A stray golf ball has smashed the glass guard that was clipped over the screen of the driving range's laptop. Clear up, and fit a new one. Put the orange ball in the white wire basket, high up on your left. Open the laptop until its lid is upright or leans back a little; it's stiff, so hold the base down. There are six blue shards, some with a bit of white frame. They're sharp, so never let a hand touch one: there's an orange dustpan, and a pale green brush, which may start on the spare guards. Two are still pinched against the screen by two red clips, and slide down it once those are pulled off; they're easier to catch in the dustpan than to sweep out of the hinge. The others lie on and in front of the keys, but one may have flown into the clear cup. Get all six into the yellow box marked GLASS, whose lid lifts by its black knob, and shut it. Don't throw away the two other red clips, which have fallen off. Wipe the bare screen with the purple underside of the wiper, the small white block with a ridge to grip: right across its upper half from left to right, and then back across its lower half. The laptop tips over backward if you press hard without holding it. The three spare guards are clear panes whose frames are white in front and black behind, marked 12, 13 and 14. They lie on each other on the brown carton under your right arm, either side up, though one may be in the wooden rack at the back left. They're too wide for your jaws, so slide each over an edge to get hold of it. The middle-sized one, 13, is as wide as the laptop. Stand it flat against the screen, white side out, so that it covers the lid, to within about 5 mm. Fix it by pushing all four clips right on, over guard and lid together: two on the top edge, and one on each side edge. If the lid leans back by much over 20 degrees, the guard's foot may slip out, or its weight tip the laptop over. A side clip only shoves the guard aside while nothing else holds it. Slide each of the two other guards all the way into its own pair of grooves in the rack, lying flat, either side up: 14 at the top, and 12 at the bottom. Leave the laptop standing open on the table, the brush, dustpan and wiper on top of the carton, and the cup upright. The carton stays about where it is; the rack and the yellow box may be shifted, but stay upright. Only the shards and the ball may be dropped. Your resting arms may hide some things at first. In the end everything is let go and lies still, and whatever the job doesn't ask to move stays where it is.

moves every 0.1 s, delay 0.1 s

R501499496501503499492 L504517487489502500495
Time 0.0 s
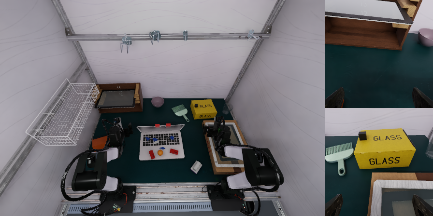C548 R582697384496539592600505502094 L430696386498534594600492505094

R501498492501505498492 L508534474478503500495
R487491485504504496479 L511535458472505501484
R471481480508501495483 L514529448470506501486
R452471476513496496464 L517523439469508501482
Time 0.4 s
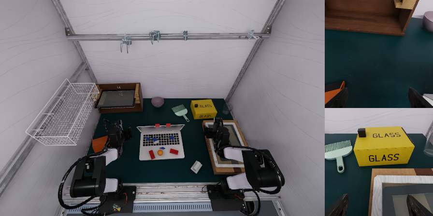C548 R578697380497538592600501502070 L431702377500552586600493505076

R443466474515495497472 L519523433466509502489
R438460475517495500460 L520522430465510503479
R436454477519497503468 L521518430466511504485
R436455478518498507470 L525516433467515505471
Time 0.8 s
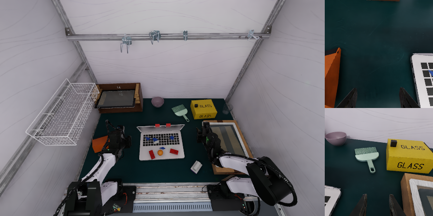C548 R554689370485527595598496517014 L437705359506573568600495497051

R434458478516499509486 L528514437468517507479
R436464482513500509500 L532513445468521508468
R439469484510501509500 L534511451470523510479
R457476489507502507500 L534509462470524511479
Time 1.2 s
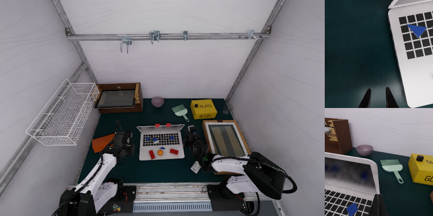C548 R529682361474516595596497527000 L449708344513590542597497476010

R472482493505503506500 L535507469470524513489
R490487499504504505500 L533504481474520513500
R497490501503504505500 L532502487478517512500
R499490501502503504500 L522502490484512509500
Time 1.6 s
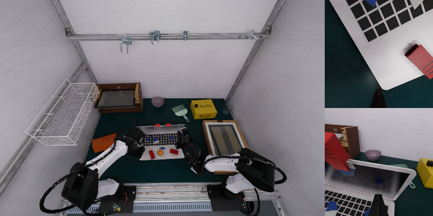C548 R523680360475512596597498526000 L463711339510599513588498453000

R498490501502502504500 L514501492488508507500
R497490501502501504500 L504499493493504505500
R497491501502501504500 L500498493495502504500
R497492501502500504500 L498497494496501503500
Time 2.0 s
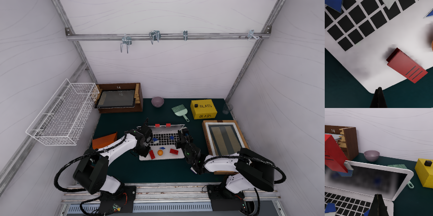C548 R523679360476511596597499524000 L467712338506600505585497447000

R498494500 L498497495497500502500
R498498500 L498497496498500502500
L498498496
L498498497
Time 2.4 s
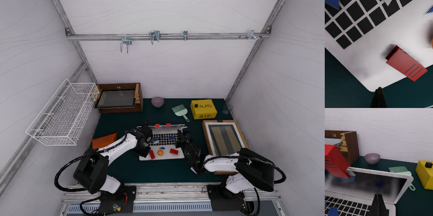C548 R522678360476509597597501524000 L467712338505600504585497447000

L499498498
hold
hold
hold
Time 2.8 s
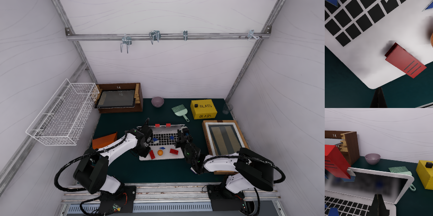C548 R522678360476509597597501524000 L467711337504600503585498447000

hold
hold
R500502502499500498500 L501511502
R500503504498499497500 L501521503502499499500
R500503506498499497500 L500524501
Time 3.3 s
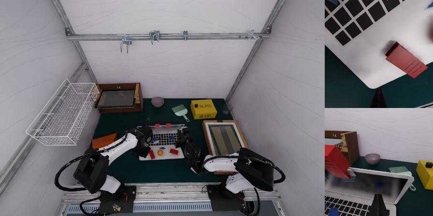C548 R522677360476509597597501524000 L467713337504600503585498447000

R500503506498499496500 L499523498501500499500
R500502506498499496500 L500517499500500499500
R500502506499499496500 L500514500
R500501506499499497500 L498513496499500500500
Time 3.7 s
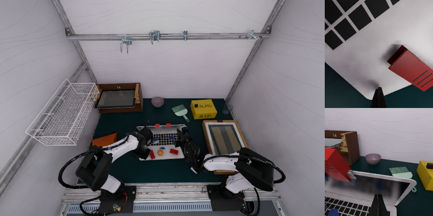C548 R521677361475510596597501525000 L466718337504600502585498448000

R500500505 L496513493497500501500
R499499505499500499500 L494513490496500502500
R500498505500501500500 L492515486494500503500
R499502504499499498500 L491516485493500504500
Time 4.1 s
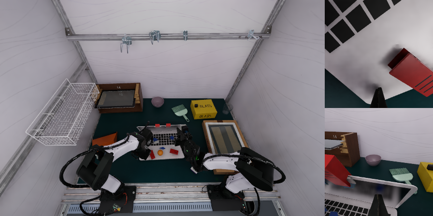C548 R521675362475509596597502525000 L466719337504600502585498448000

R499506504498498495500 L490518483492501505500
R498504508498497495500 L490518483492501505500
R497501512498497495500 L490518484492501504500
R497497519499498496500 L490518483492501504500
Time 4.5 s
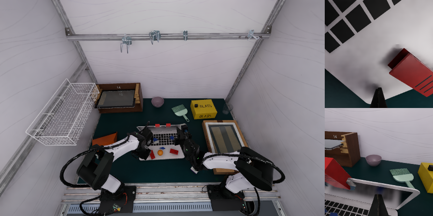C548 R520675364474510596597501526000 L466719337503600502585498448000

R497496523499498496500 L490518484492501504500
R498494529500499497500 L490518483492500504500
R501488534 L490518483492500504500
R503486536 L490518484493501504500
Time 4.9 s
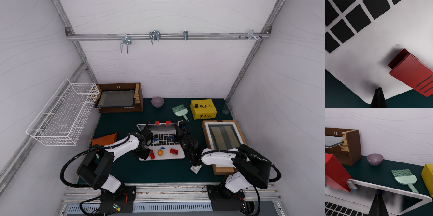C548 R518675370472513595596499528000 L466719337503600502585498448000

R503487535 L490518484493501504500
R504489533 L490518483492501504500
R505491530 L490518483492501504500
R506492527502502500500 L490518483492501504500
